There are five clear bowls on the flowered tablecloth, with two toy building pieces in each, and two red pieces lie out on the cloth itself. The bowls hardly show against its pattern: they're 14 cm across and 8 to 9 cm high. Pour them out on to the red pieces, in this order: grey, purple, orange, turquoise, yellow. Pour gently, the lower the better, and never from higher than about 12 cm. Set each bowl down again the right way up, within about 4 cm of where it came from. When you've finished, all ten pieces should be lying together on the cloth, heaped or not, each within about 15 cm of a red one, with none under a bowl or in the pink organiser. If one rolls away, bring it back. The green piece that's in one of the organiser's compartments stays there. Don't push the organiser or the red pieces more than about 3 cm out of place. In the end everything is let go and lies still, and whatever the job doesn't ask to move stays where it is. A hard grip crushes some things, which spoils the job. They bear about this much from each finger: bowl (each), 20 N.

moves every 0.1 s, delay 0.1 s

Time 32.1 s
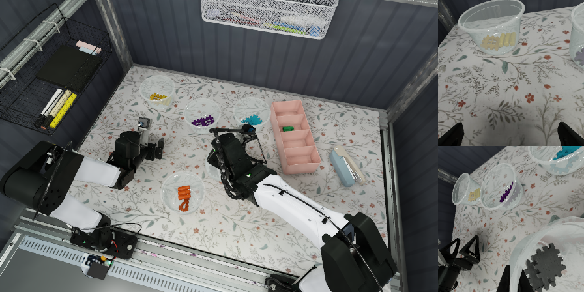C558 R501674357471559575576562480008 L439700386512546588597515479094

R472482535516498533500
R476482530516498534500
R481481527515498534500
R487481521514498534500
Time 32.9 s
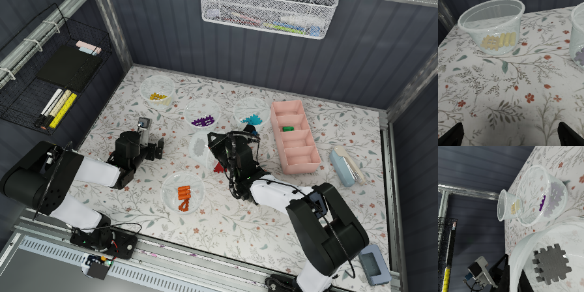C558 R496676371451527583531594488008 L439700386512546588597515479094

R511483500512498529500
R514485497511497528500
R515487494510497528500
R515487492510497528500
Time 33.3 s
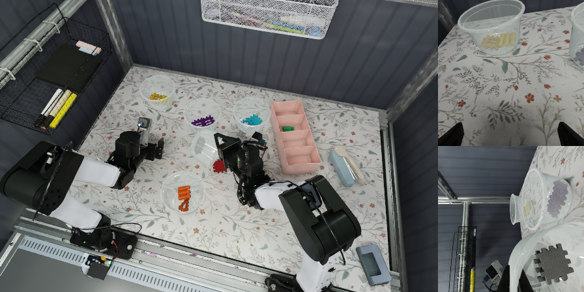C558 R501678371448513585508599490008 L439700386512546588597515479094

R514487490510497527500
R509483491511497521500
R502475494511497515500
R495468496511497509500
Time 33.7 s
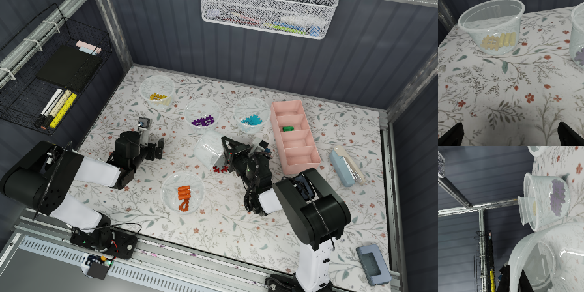C558 R505681370448502585488599490008 L439700386512546588597515479094

R489465498509497506500
R486461501509497504500
R488462501509498504500
R492468499508498503500
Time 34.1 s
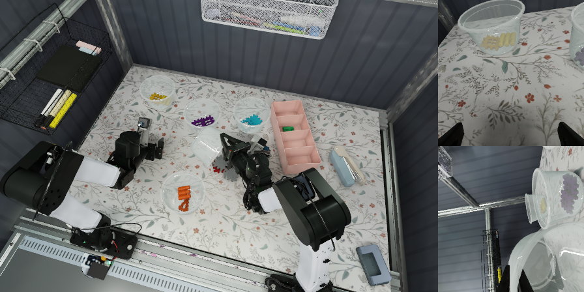C558 R503676371447498585484598492008 L439700386512546588597515479094

R496480497506499502500
R498485497505499502500
R498483497506499503500
R498481497507499503500
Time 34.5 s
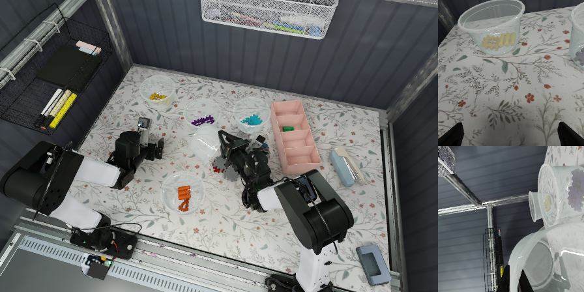C558 R502674372446498584483598492008 L439700386512546588597515479094

R498481497507499503500
R498483497507499502500
R499487498505499502500
R499493499503500501500
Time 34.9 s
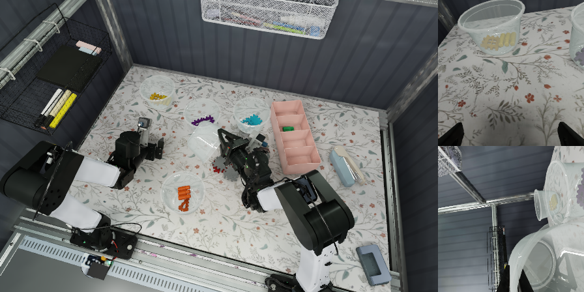C558 R502671371446493584481598496008 L439700386512546588597515479094

R500497500
hold
hold
hold
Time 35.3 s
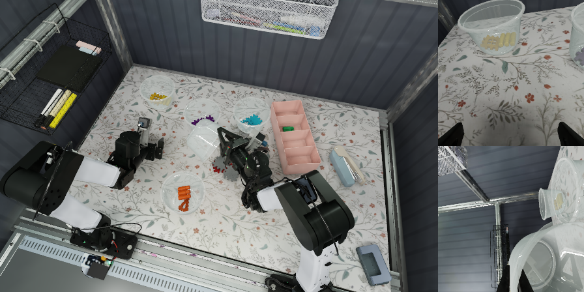C558 R502669371446491584480598498008 L439700386512546588597515479094

R499496496500500492500
R498491492500501486500
R496489486500501479500
R496496484499501475500
R497510484495502470500
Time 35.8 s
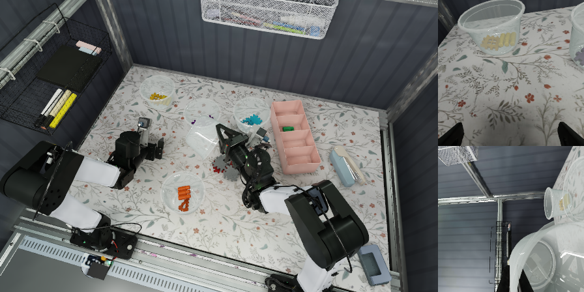C558 R501660368445490583489599505008 L439700386512546588597515479094

R499520484492503467500
R500523482490503465500
R501521481489502465500
R502519480488502465500
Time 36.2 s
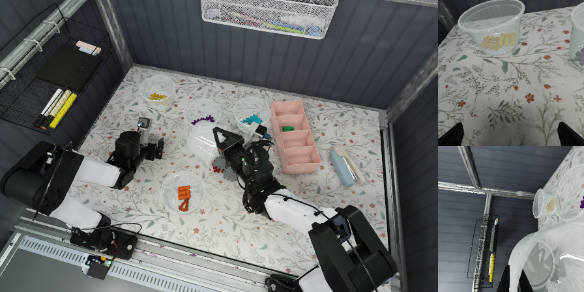C558 R499656361445505583515599504008 L439700386512546588597515479094

R504520478487502465500
R506523475486502465500
R509525473485502465500
R512526472484502465500
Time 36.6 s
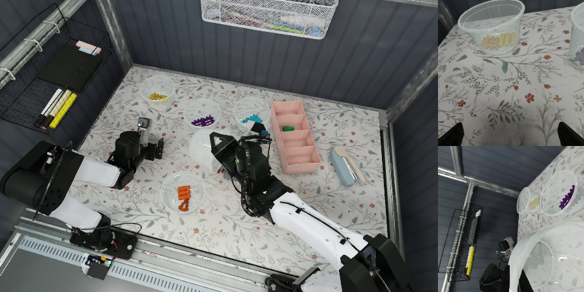C558 R498653354449523583541591500008 L439700386512546588597515479094

R514525470483502465500
R516525469483502465500
R518526467483502464500
R520528467483503464500
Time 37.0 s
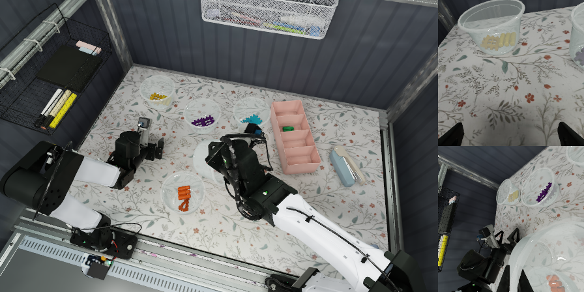C558 R498653345457544579564577492008 L439700386512546588597515479094

R522528466483503464500
R524529467484503464500
R525533468484503463500
R526538469483503462500
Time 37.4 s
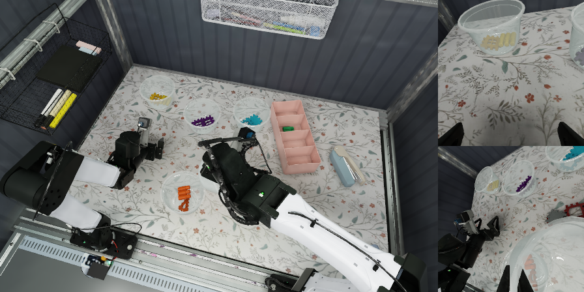C558 R499653336468559574579560487008 L439700386512546588597515479094

R527538470484503462500
R528538472485503463500
R529537473486503464500
R529538475486503464500
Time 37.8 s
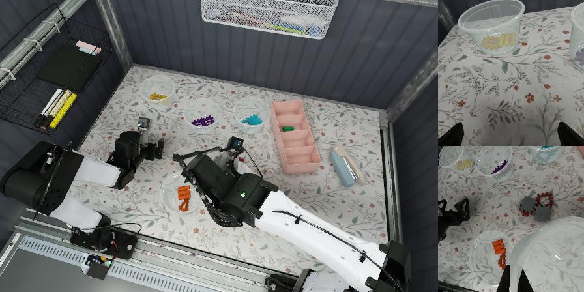C558 R501659328485574565593533484008 L439700386512546588597515479094

R529539477487503464500
R528541479489503465500
R528542481490502466500
R526545485492502470500
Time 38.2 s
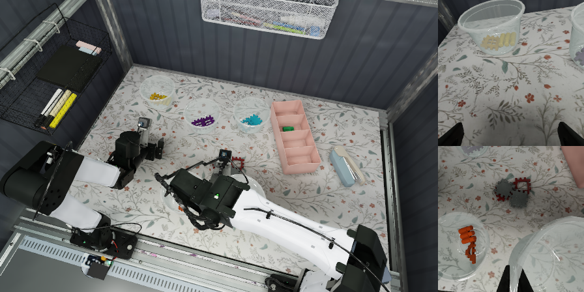C558 R504671320508583555599501483008 L439700386512546588597515479094

R525548488493502473500
R525553490495503478500
R522554493497503483500
R518544497499502488500
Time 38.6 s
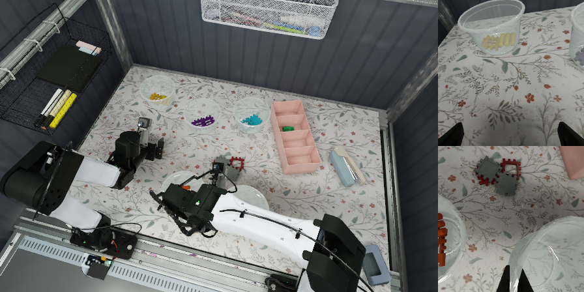C558 R506682317521584550598485484008 L439700386512546588597515479094

R514541499500502490500
R512541500501502491500
R514536500500502491500
R515528498500502490500
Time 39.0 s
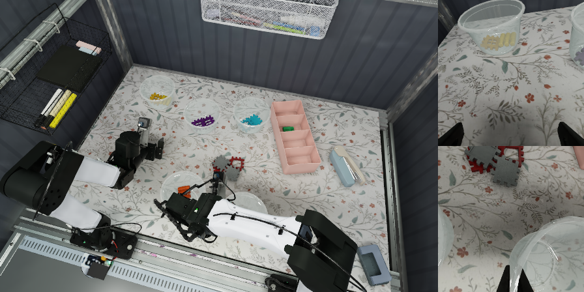C558 R507695316524584550597482484008 L439700386512546588597515479094

R515516499500502491500
R516513498500502491500
R517513496499502490500
R518513496498502490500
